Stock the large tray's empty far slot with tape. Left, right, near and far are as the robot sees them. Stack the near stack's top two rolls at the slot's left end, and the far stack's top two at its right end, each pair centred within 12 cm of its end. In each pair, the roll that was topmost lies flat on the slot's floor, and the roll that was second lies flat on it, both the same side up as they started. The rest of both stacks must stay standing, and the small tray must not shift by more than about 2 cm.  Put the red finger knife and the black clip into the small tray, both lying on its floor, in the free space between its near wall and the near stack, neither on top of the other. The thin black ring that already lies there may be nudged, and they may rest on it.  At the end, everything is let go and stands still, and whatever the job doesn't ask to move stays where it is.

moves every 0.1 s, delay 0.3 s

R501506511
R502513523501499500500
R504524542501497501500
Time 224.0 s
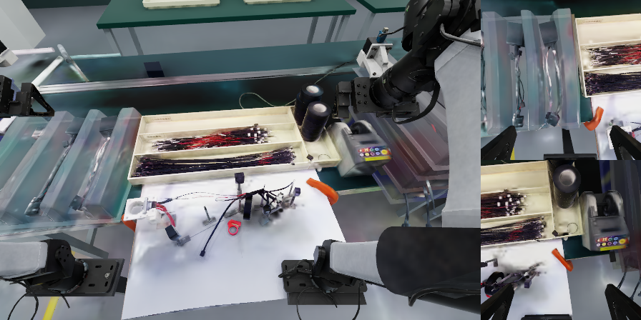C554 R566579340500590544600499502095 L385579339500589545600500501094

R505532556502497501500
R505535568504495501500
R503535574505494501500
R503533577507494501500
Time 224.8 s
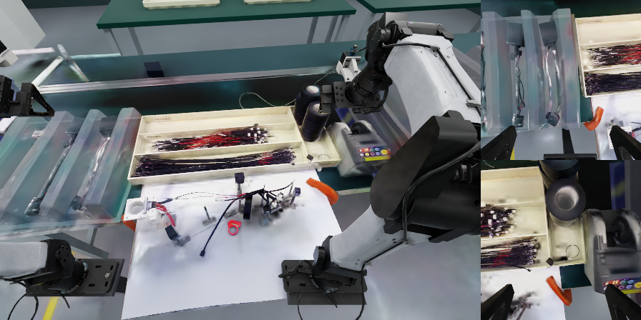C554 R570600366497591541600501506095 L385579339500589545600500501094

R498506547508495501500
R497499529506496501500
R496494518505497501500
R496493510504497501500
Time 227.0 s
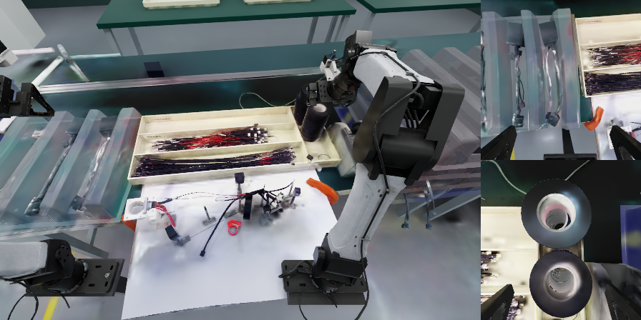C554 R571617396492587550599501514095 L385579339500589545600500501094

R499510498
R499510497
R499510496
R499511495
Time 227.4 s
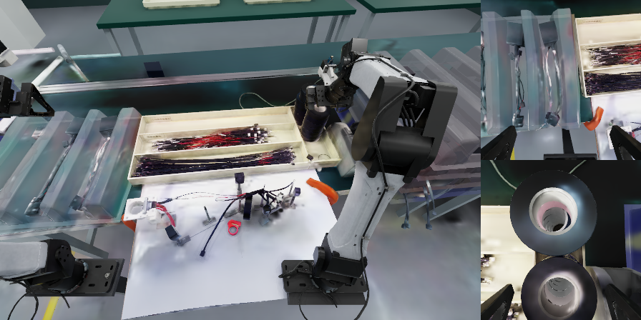C554 R571620397492586550599501514095 L385579339500589545600500501094

R499509495
R499507497
R499503499
R500502499
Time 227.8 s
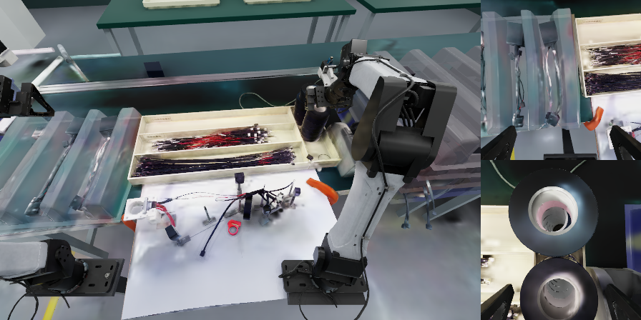C554 R571622397492586550599501514095 L385579339500589545600500501094

hold
hold
hold
hold
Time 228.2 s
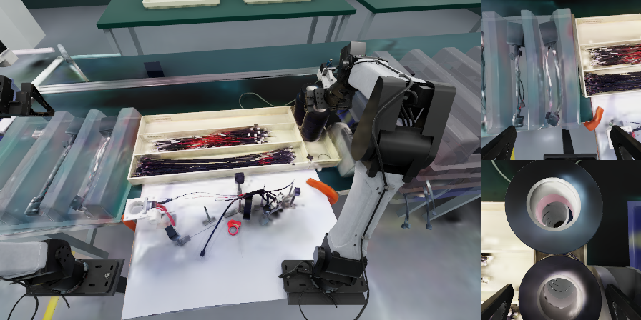C554 R571623397492587549599501514095 L385579339500589545600500501094

R500499500500500500475
R500500500500500500475
R500500500500500500486
R500499500500500500491
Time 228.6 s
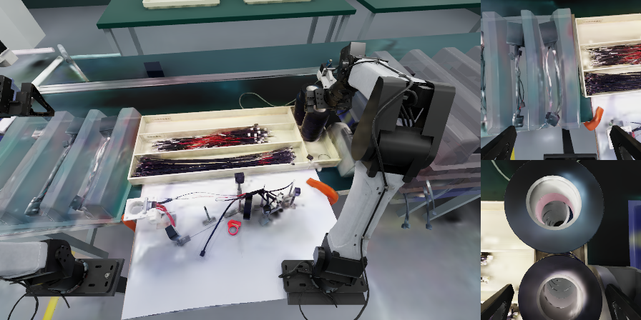C554 R571623396492587549599501514089 L385579339500589545600500501094

R500499500500500500491
R500499500500500500491
R499489496
R498479493
R495469489
R492459485
R476458486
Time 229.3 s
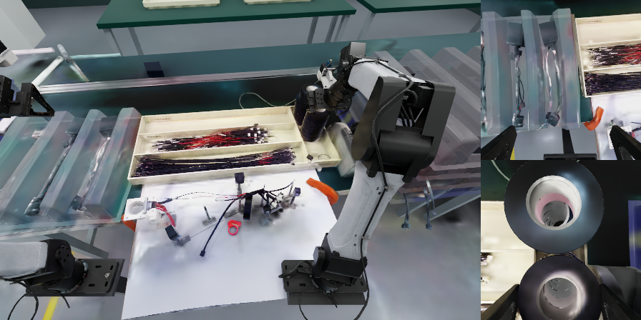C554 R571623396492587549599501514079 L385579339500589545600500501094

R461459488504501499490
R444467496506501498490
R435479501505503499490
R439496514505505499490
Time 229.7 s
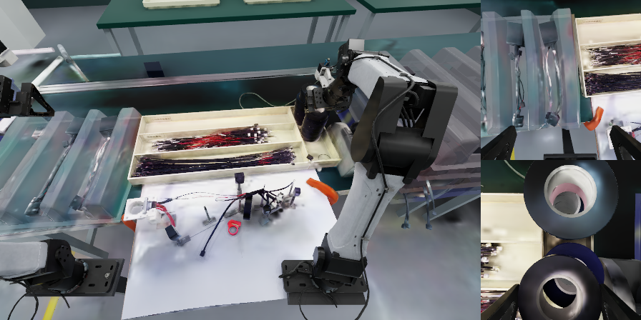C554 R566620393490589545599503516079 L385579339500589545600500501094

R446504528507507499490
R453511541508509499490
R455515550508509499490
R453510550510509500490
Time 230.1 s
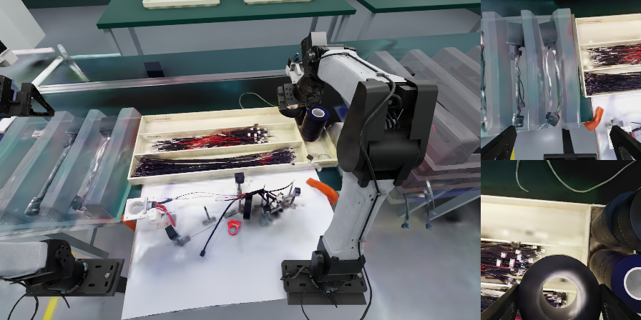C554 R541617393487588545597503522079 L385579339500589545600500501094

R448504547512508500490
R442502537511508501490
R439502530510508501490
R438504519508508501490
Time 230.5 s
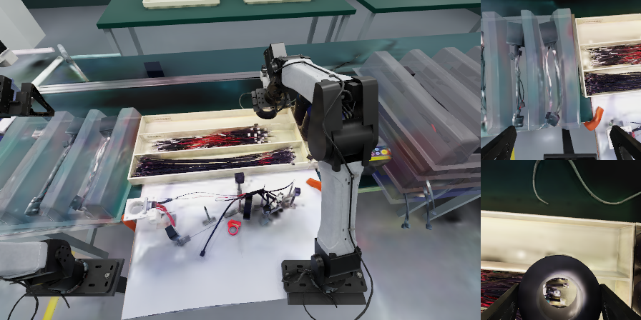C554 R523628403489588546598501521079 L385579339500589545600500501094

R439506512507508500490
R445505507506508500490
R451504505505508499490
R466501504504509499490
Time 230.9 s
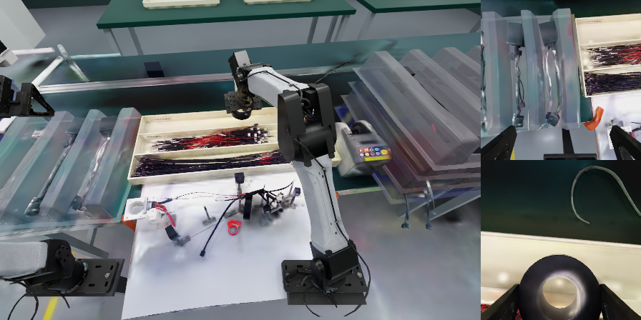C554 R499635409488586550598501522079 L385579339500589545600500501094

R478498505504509499490
R495495504503508499490
R506491506503508499490
R512489508503507498490
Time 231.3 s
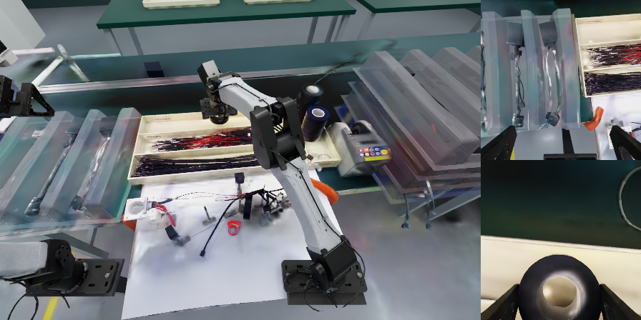C554 R479640408487585551598501522079 L385579339500589545600500501094

R511488509504507499490
R510488510505506499490
R510489509504506499490
R508490508504505499490
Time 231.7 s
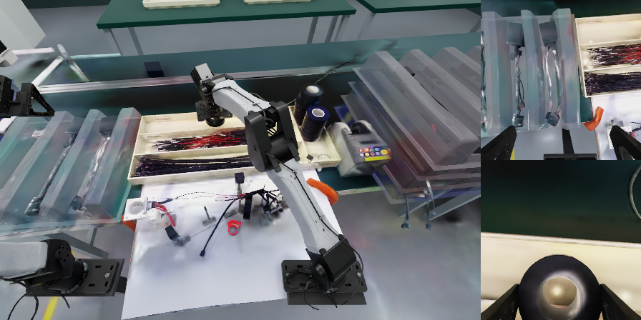C554 R477641407489586550598501520079 L385579339500589545600500501094

R506490507503503500490
R503494504
R500497502
R498498500
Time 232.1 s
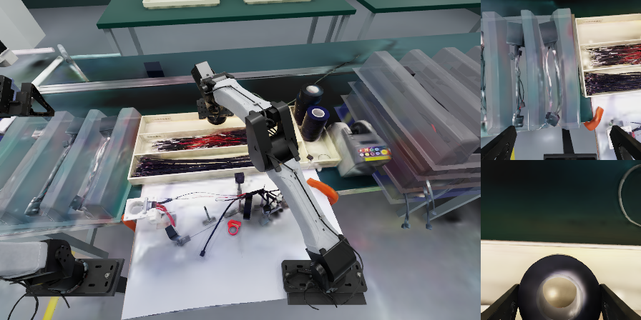C554 R479639408492584553599500516079 L385579339500589545600500501094

R498499500
R498502499
R498501499
R499501499
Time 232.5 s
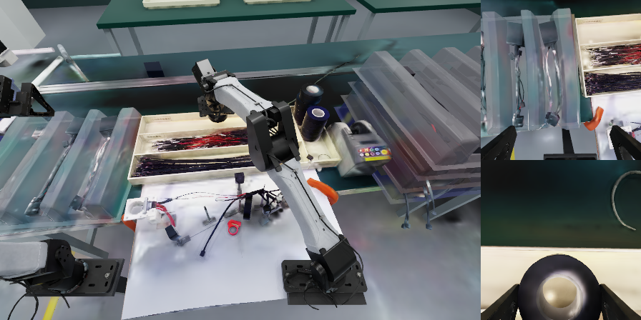C554 R479638409492584554599500515079 L385579339500589545600500501094

R499502499
R499502498
R499502498
R499502499
R499502499
R499502499
R499502499
R500503499
R500502499
R499502499
R496512497
R493521495
R489527496
R484522498
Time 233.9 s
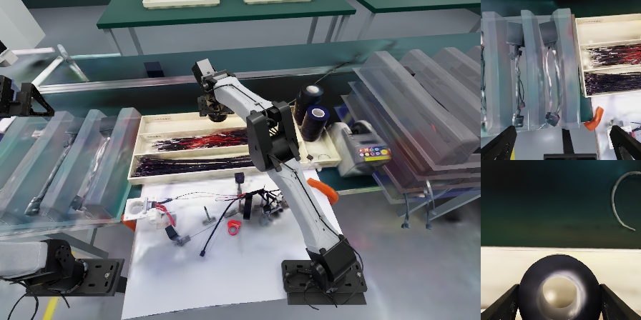C554 R479638409492583555599500515079 L385579339500589545600500501094

R478515503504501502490
R477514504504501502490
R479512506504502501490
R481508508504503501490
